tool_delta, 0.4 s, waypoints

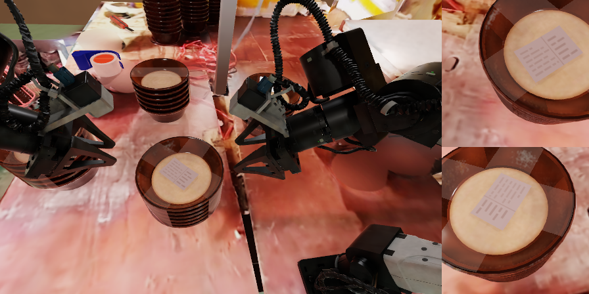R 55 281 215, -77 64 5, 10 4 99, 59. L -172 276 203, 67 70 24, 34 0 -94, 33. Camera 465, 5 78 63, 100 -7 0

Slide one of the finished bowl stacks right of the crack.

R496488500504500504499 L496523504490500497499
